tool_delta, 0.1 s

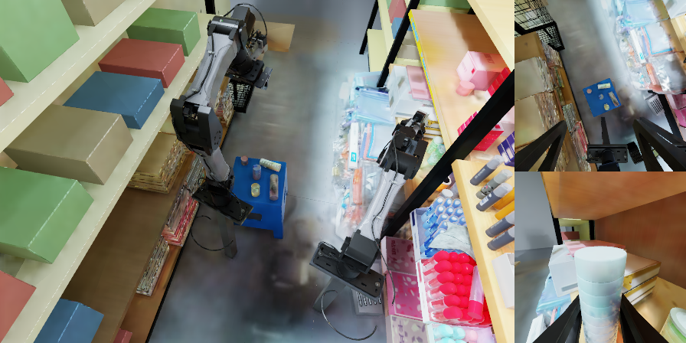R 638 764 838, 66 -10 74, 75 1 -67, 45. L -13 537 781, 27 87 42, 86 -2 -52, 92. Camera 1321, 0 79 61, 100 0 0

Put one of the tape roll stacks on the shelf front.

R505503500499502499528
